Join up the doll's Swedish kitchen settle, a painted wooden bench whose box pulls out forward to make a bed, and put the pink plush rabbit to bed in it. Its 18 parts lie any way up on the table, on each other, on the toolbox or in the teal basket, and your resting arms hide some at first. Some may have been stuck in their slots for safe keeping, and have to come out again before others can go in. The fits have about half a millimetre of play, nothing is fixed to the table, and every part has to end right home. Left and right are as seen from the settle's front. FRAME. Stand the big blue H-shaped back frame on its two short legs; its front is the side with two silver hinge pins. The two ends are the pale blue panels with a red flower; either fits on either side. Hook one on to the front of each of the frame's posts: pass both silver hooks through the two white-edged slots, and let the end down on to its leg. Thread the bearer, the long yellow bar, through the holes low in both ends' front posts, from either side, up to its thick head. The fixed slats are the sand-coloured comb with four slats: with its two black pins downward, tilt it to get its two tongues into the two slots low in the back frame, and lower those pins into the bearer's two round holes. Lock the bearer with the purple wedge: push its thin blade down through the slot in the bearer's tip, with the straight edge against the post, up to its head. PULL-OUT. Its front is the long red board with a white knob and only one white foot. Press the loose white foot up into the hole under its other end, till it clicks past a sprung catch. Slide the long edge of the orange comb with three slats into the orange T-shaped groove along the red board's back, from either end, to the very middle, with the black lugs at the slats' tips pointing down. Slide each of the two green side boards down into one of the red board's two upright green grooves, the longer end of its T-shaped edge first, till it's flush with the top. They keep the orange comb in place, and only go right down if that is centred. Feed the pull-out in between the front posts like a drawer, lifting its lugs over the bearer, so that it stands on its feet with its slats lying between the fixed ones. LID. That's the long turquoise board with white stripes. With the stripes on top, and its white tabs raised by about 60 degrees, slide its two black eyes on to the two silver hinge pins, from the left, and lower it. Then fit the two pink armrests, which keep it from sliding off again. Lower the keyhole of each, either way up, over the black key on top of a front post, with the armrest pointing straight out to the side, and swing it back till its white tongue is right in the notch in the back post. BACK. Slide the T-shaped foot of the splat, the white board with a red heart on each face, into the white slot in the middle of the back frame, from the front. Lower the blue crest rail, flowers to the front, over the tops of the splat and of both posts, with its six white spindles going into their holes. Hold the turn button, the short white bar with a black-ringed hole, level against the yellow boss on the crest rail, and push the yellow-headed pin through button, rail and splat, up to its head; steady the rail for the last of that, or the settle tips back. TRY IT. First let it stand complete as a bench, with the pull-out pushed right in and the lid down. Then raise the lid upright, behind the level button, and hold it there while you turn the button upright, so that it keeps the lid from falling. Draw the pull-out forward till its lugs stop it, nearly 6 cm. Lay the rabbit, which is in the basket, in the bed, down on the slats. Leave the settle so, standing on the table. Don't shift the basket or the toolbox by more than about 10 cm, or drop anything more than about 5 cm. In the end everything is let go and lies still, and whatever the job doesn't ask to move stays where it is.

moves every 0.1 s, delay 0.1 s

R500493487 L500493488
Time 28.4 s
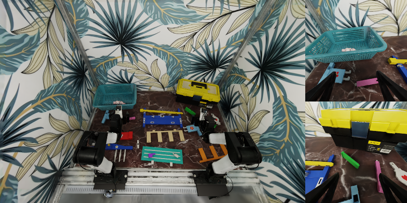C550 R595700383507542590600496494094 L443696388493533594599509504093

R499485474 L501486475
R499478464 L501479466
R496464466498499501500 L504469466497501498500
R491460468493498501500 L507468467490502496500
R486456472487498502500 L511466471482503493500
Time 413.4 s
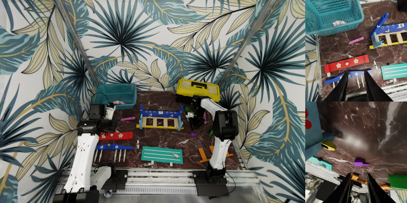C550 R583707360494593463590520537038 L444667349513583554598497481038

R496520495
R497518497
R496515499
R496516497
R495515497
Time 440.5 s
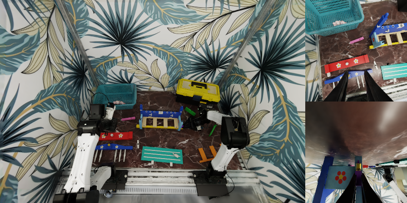C550 R565710364428569503495499400012 L444667349513583554598497481038

R499502500
R499502500
R499502500
R499502500
R499502500
R499502500
R499502500
R499502500
R499502500
R501499501
R503497502501501501490
R503497502
R502497502
R502497502
R502497502
R501499501500500500490
R500500500
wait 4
R500500500500500500514
R500500500500500500511
R500500500500500500509
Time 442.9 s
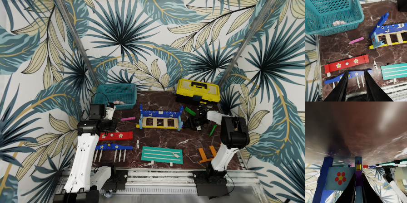C550 R565710365428569503495499400018 L444667349513583554598497481038

hold
R500499498
R500499498
hold
hold
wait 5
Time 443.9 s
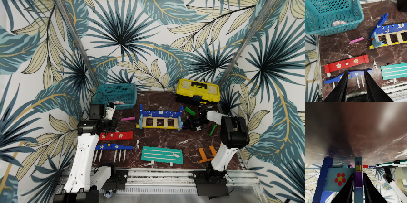C550 R564710364428569503495499400023 L444667349513583554598497481038

hold
hold
R504490500 L496512501493498501500
R507482500 L492524502486496501500
R510474501 L488534502480494501500
R510466504503500500500 L485537501478493502500
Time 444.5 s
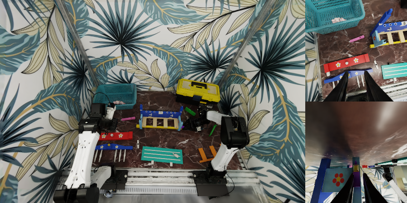C550 R565709363427569500495495400023 L443671349512587548598496482038

R512460504510497497518 L484535500478492502500
R511458502517494495518 L484530499479493503500
R509460499521490492510 L484530499478493503500
R508462498523487491500 L484532498477493503500
R506468497523485489500 L484533497476493503500
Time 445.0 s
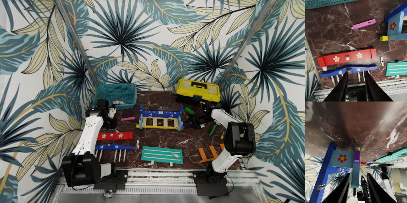C550 R567696362430571506500508400040 L438686351508597521599494491038

R506472497523484489500 L484533496476493503500
R503475496523483488500 L483532496476493503500
R501477495522482488500 L484532495476494503500
R499480495522481488500 L484532494475494503500
R498483494521480488500 L485532492474495503500
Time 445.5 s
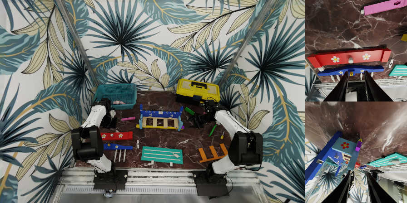C550 R567687358437577510520528406040 L433700354505600493600495500038

R497486494520479488500 L489520490480496502500
R496489493519478488500 L493508488487498502500
R495492492518478488500 L496498487492499502500
R495493492518478488500 L497496489494499501500
R495495491518477488500 L498496490494499501500
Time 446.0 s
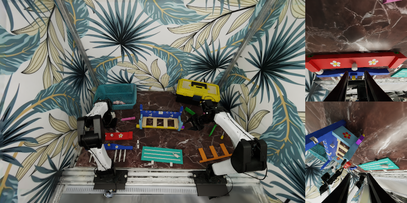C550 R564684353445583509547540421040 L431708354504598478600497503038

R495497490517477488500 L498496490494499501500
R495500490515477488500 L499498491495499501500
R496501490515477489500 L499500492496499501500
R496502491515476489500 L500501495
R497502490515476490500 L500501497
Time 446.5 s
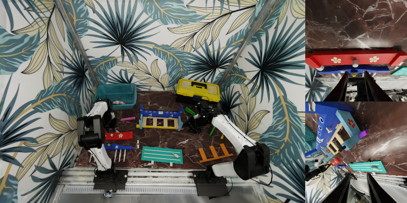C550 R559684347453588507571542444040 L430707352503597475600498504038

R496501491515476490500 L500502498
R496500491515476490500
R497500492515475490500
R497501492514475491500
R498502492513475491500
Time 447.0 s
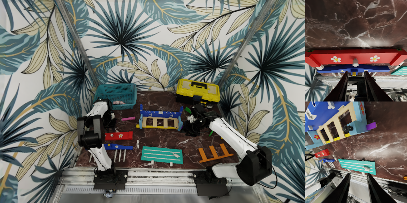C550 R556685341461592504588539474040 L430707352503596474600498505038

R497503491513475491500
R497504491513475491500
R497504491513475491500
R497505492512475492500
R496506492511475492500
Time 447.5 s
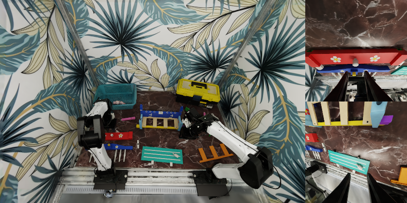C550 R553688334470595502595530506040 L430707351503596473600498505038

R496507492511475492500
R495508492510475492500
R495509492510474492500
R495510492509474492500
R495512492508474492500
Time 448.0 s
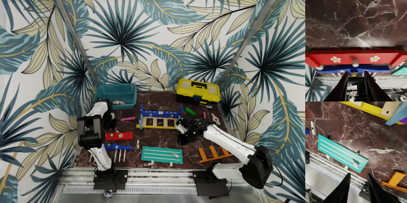C550 R550692327480598500591519537040 L430707352503596474600498505038

R495514492507475492500
R495517492506475492500
R494519491505475492500
R494518492505476493500
R494516495505478494500
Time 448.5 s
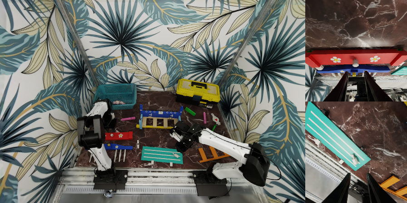C550 R548698320491600497576509565040 L430707352503596474600498505038

R495513497505482495500
R495509502504488497500
R496507502504490498500
R496507502503491498500
R496508500503490498500
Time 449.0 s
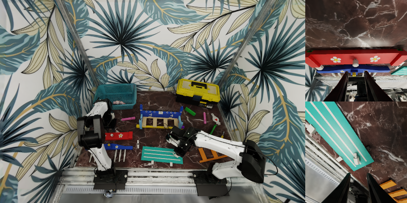C550 R547702316497600497563504577040 L430707352503596474600498505038

R496508500503490497500
R496508500503490497500
R495508501503490498500
R496507502503493499500
R497504504502495500500
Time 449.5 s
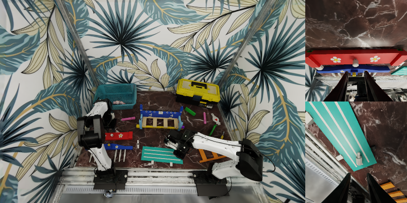C550 R547704314501600497555501584040 L430707352503596474600498505038

R497502505502497500500
R496502506502497500500
R496502506502498500500
R496501506503498501500
R496500506503498501500
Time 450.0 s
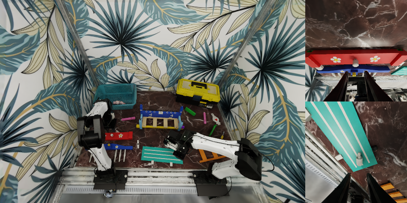C550 R547705314503600498553501585040 L430707352503596474600498505038

R497499504
R498499503
R499499501
hold
hold
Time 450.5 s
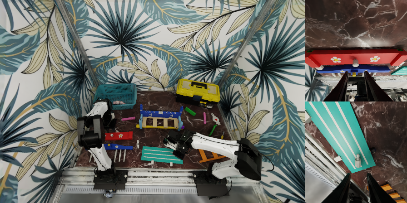C550 R546706315502600500552499586040 L430707352503596474600498505038

hold
L500509498499500500500
L500517495
L500521494498500500500
L499515498
L498512502
L498511502
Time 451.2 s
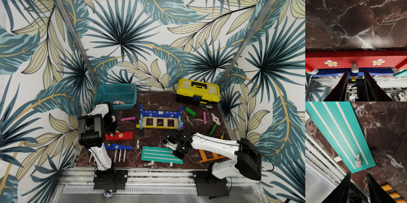C550 R546706315502600500551499586040 L430712349503596471600498505038

L499512500
L499511501
L498510501
L498507502
L498507501
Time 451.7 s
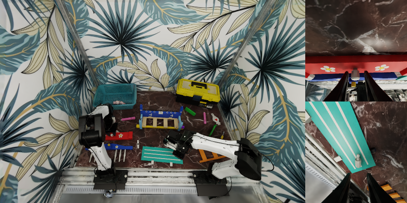C550 R546706315502600500551499586040 L430716348503596471600498505038

L499508501
L499507500
L499504501
L499503501
L499503501
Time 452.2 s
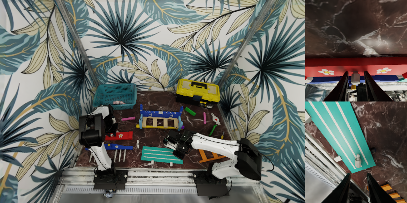C550 R546706315502600500551499586040 L430718348503596472600498505038

L499503501
L499503501
L499503501
L499503501
L499503501
L499503501
L499503501501501500463
L499503501501501500463
L499503501501501500485
L499503501501501500484
L499503501501501500484
L499503501
L499503501
L499503501
L499503501
L499503501
L499503502
L499503501
L499503501
R500510500 L499503501
R500517499 L499503502
R500523499 L499503501
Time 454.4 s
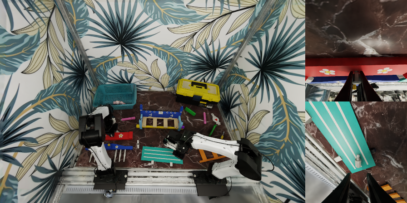C550 R546706315501600500551499586040 L430718348503596472600498505017

R502522497 L499503501
R502522498 L499503501
R502521498 L499503501
R503521498 L499503502
R504521497498501498500 L499503501
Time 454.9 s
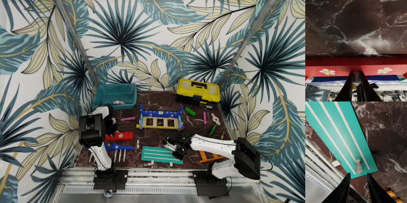C550 R545710315500600501551499586040 L430718348503596472600498505017

R503520498 L499503501
R504517497 L499503501
R504517498 L499503501
R505517497 L499503501
R506516497498501497500 L499503501
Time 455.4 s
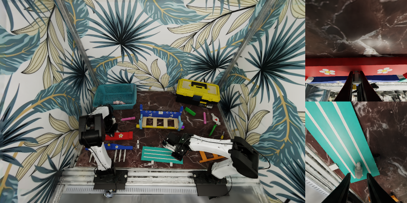C550 R545713315500600502551499586040 L430718348503596472600498505017

R506514497498501497500 L499503502
R506512497498501497500 L499503501
R506511497498501497500 L499503501
R506511497498501497500 L499503502
R506511497498501497500 L499503501
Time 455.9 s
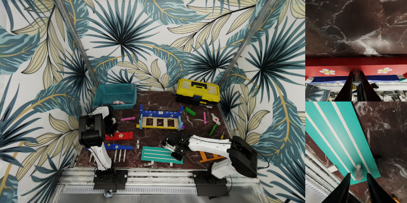C550 R545715315500600501551499586040 L430718348503596472600498505017

R506509497 L499503501
R504505498 L499503501
R501502500 L499503501
L499503501
R500500500500500500460 L499503501
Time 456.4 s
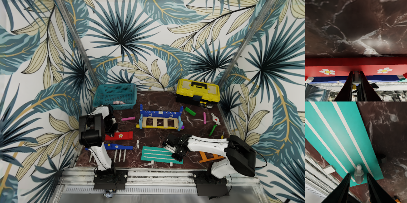C550 R546717314502600500551499586040 L430718348503596472600498505017

R500500500500500500460 L499503501
R501500499500500500482 L499503502
R501500500500500500484 L499503501
R500500499500500500484 L499503501
R500499500500500500484 L499503501
L499503501
L499503501
L499503501
L499503502
L499503502
L499503501
L499503501
L499503501
R500491500 L499494501
R500482500 L499485501
R500474500 L499477501
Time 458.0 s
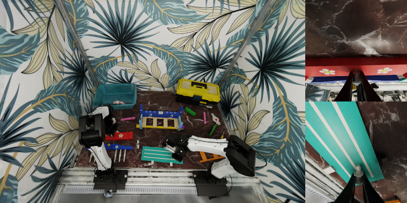C550 R547717314503600499552499586017 L430718348503596472600498505017

R498467502 L499468501
R481464509502503508490 L507453498505495500490
R467462514501506514490 L515442494510490500490
R457465517501508516490 L519443489511486499490
R456468516499508517490 L521452487511485498490
